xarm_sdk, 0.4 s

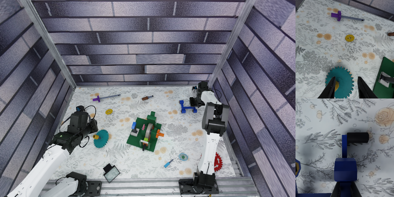R 526 -393 35, 36 2 -93, 4 -100 -1, 14. L 285 266 197, 72 2 -69, 20 -96 19, 39. Camera -115 -36 903, 63 -1 -78, -2 -100 0
right.set_servo_cartesian([526.1, -393.0, 34.7, -179.3, -20.9, 1.8])
right.set_gripper_position(128)
left.set_servo_cartesian([284.7, 266.0, 197.1, 164.8, -44.0, 22.7])
left.set_gripper_position(346)

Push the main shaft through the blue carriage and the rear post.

right.set_servo_cartesian([534.5, -395.0, 64.3, -180.0, -24.1, 2.0])
right.set_gripper_position(0)
left.set_servo_cartesian([284.5, 266.0, 196.9, 164.8, -44.0, 22.6])
